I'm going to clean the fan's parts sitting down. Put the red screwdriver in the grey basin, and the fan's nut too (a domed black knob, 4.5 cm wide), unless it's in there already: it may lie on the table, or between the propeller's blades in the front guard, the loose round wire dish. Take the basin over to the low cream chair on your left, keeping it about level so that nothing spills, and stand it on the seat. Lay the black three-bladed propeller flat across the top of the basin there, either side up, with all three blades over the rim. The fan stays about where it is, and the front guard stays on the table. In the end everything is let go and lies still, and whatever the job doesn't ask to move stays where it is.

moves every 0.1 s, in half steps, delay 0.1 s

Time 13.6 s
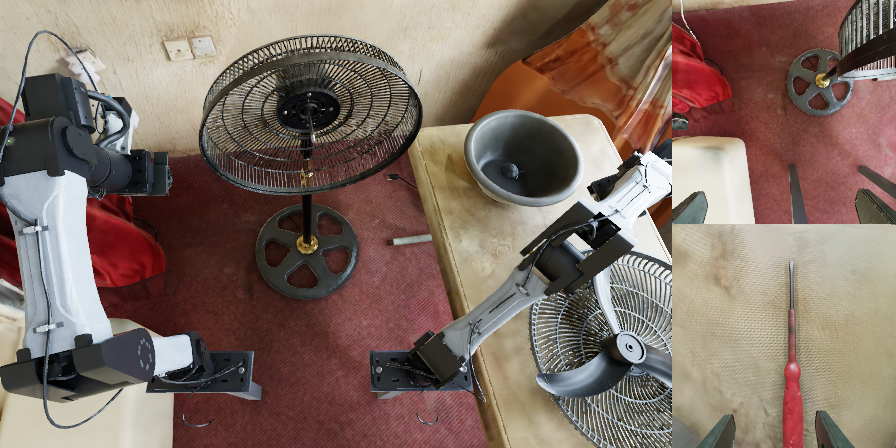C562 R662687362533590528528519406051 L420635344498589545600501503092

R493514497
R493514497
R493514497
R493514497
R493510497
R496510499
R496508499
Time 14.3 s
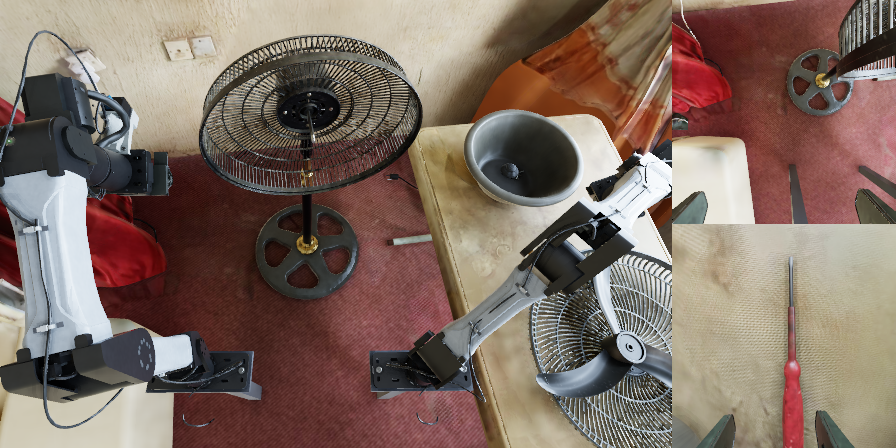C562 R662688361533590528527519406051 L420635344498589545600501503092

R498508498
R496508499
R496508499
R496508499
R498506498
R498506498
R498506498
R498504498
R498504498
R498504498
R498504498
R498504498
R498504498
R498504498
R498504498
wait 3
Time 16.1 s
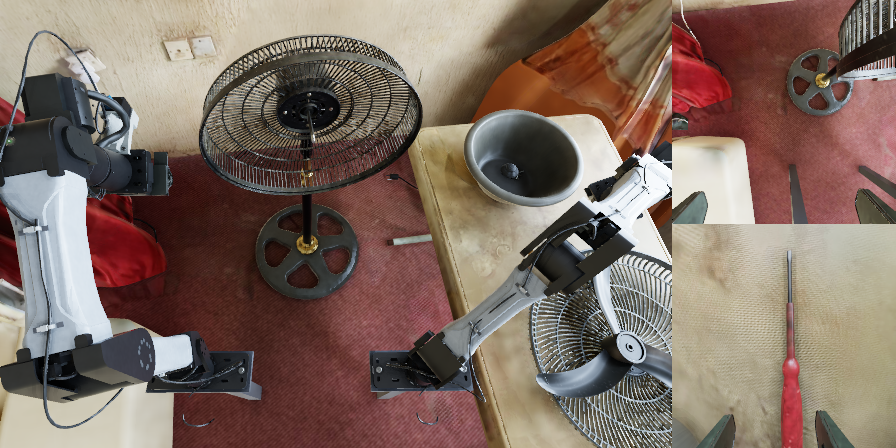C562 R661689361532591528527519406051 L420635344498589545600501503092

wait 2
R500526500497498509500
R498552502495494517500
R498572502493494519500
R501572506495494517500
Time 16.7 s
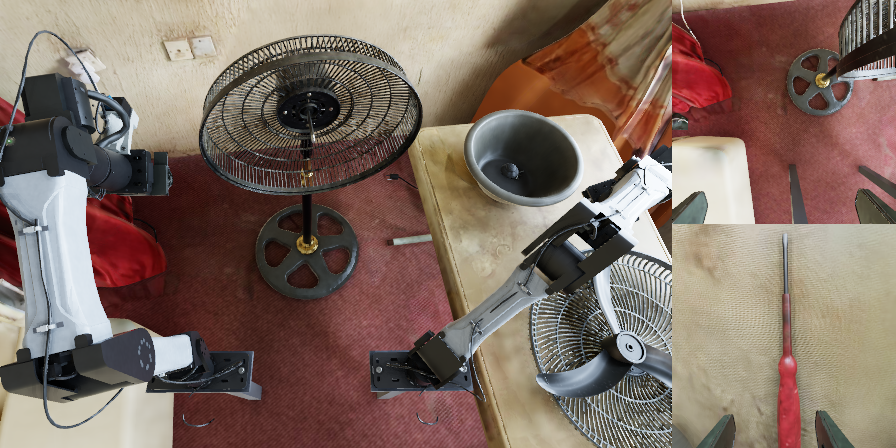C562 R660697360524594525526519405051 L420635344498589545600501503092

R501550508499494508500
R506530511502494502500
R508522509504494497500
R501536504
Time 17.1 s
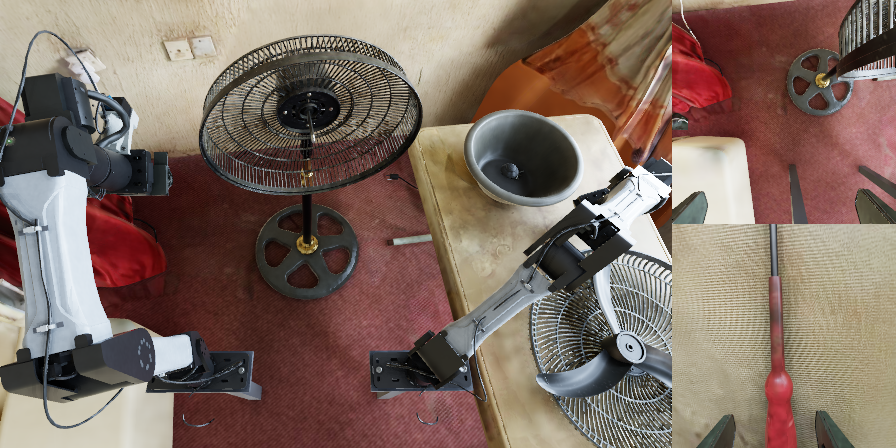C562 R661703362521594526526520406051 L420635344498589545600501503092

R496536499496496503500
R495526497497496505500
R495522497497496505460
R495522497497496505460
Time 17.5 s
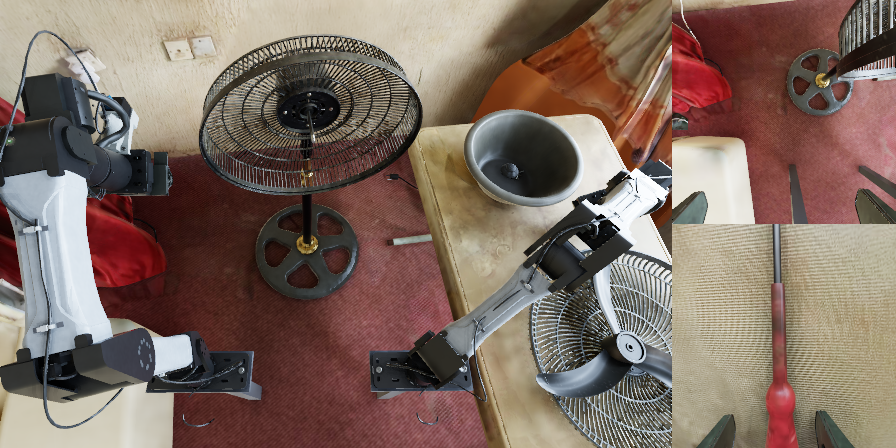C562 R661705362521594526526520406029 L420635344498589545600501503092

R493520497496496503471
R495518497496496503482
R495518497494496503482
R495518497496496503482
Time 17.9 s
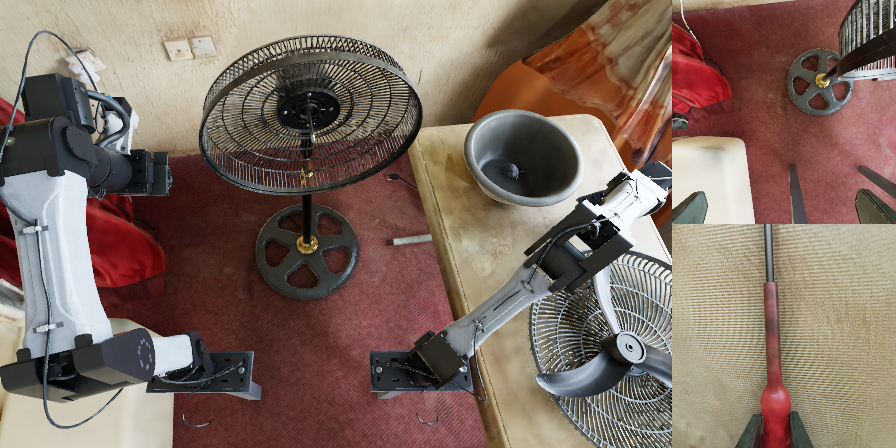C562 R661706362521594526526521406018 L420635344498589545600501503092

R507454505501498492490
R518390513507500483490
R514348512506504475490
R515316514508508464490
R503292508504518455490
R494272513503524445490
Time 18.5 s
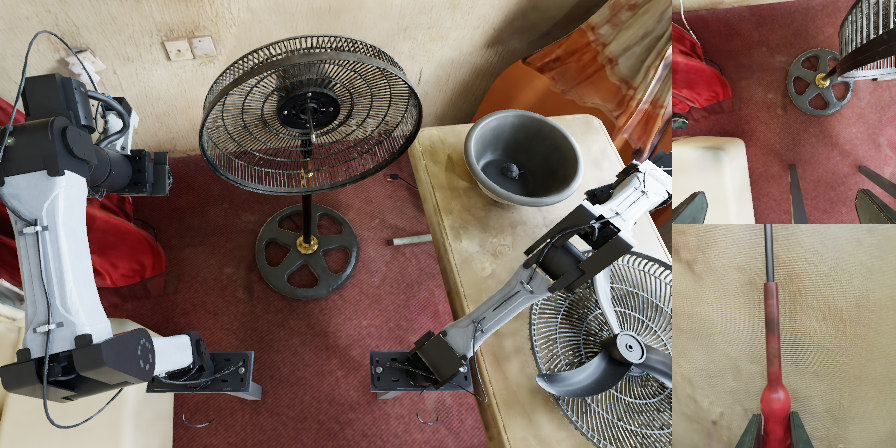C562 R662692361528593525524518405018 L420635344498589545600501503092

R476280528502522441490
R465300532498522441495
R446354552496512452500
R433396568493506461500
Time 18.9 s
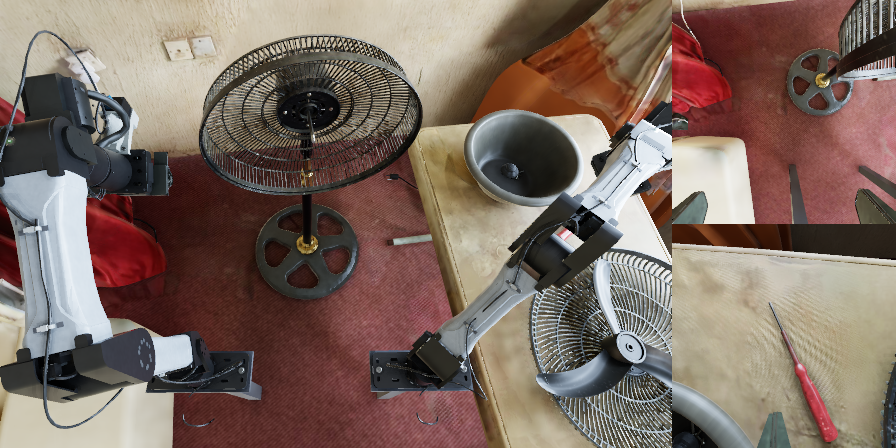C562 R656666369552583522522512403000 L420635344498589545600501503092

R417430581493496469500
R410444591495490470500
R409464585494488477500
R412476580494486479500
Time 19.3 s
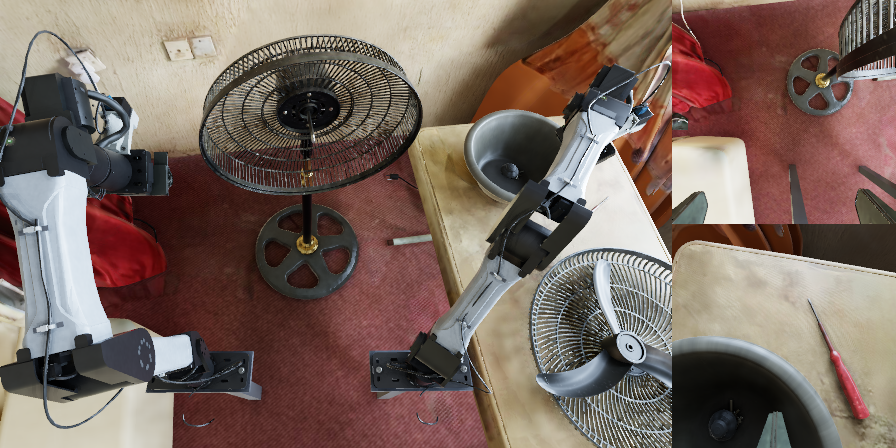C562 R639662385558578523532504405000 L420635344498589545600501503092

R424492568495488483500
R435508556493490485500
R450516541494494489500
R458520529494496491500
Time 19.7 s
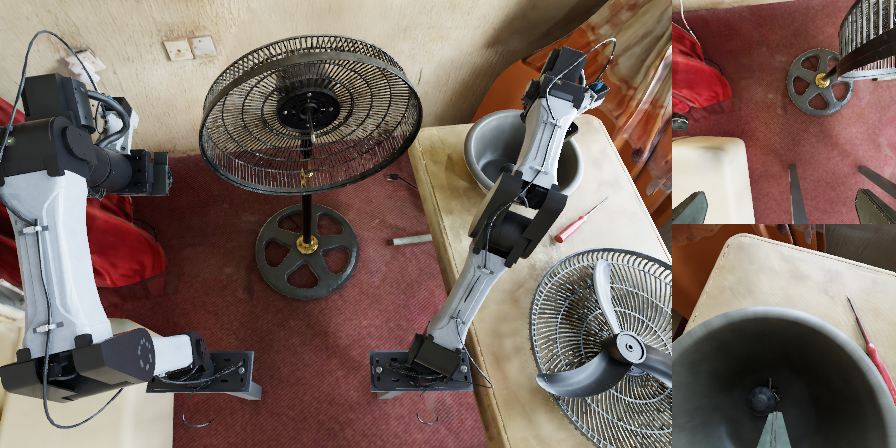C562 R626662396560575528540502409000 L420635344498589545600501503092

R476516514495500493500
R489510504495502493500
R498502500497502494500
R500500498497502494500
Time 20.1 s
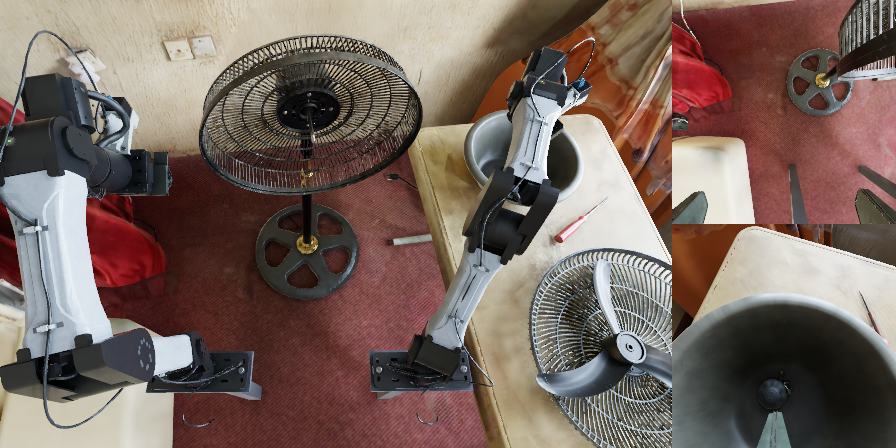C562 R624664398561574528541500409000 L420635344498589545600501503092

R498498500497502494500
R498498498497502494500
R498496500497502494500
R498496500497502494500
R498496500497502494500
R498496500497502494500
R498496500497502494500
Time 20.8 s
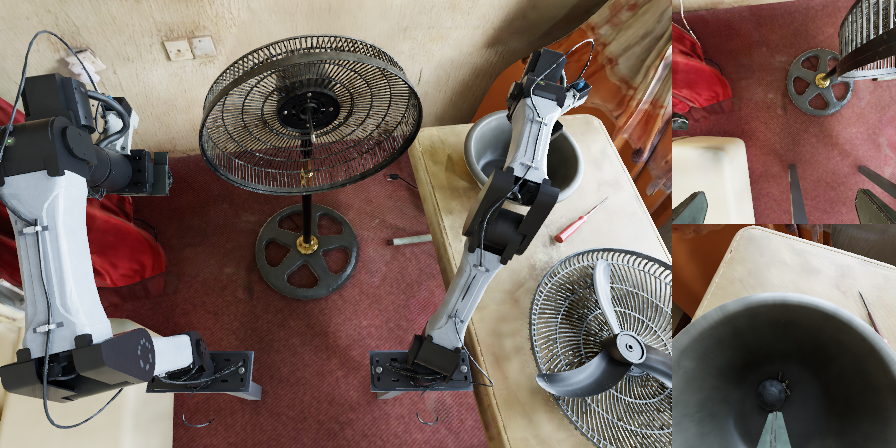C562 R624664397561574527541500409000 L420635344498589545600501503092

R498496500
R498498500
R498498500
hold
